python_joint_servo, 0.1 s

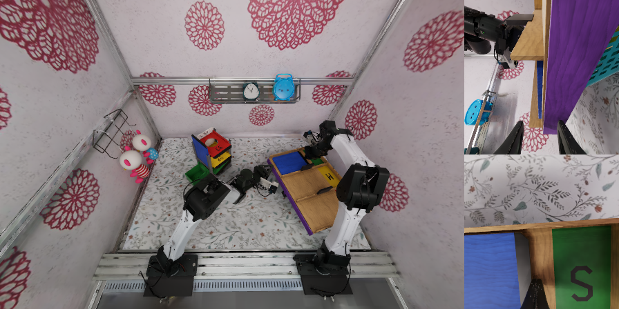R joints -9 122 111 -63 -10 -20, 474 -352 131, 30 12 -95, 24 -97 -5, 0. L joints -45 135 71 64 10 88, 409 -143 120, 58 -82 0, 0 0 -100, 39. Camera -61 61 800, 64 0 -77, -1 -100 0
right.servo_j([-0.160, 2.134, 1.930, -1.100, -0.177, -0.354])
right.gripper.move(0.000)
left.servo_j([-0.787, 2.356, 1.232, 1.114, 0.173, 1.542])
left.gripper.move(0.039)

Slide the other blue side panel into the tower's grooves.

right.servo_j([-0.110, 2.108, 1.877, -1.121, -0.203, -0.303])
left.gripper.move(0.040)
